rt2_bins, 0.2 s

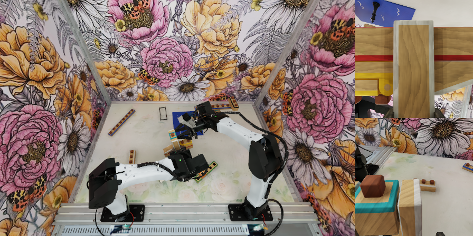R 310 46 221, -25 93 -28, 97 25 -2, 40. L 249 45 183, 87 14 -47, -26 95 -20, 31. Camera -124 54 866, 64 -1 -77, -1 -100 1

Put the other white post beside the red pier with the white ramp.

0 132 119 131 128 127 127 144 128 128 128 128 128 128 255
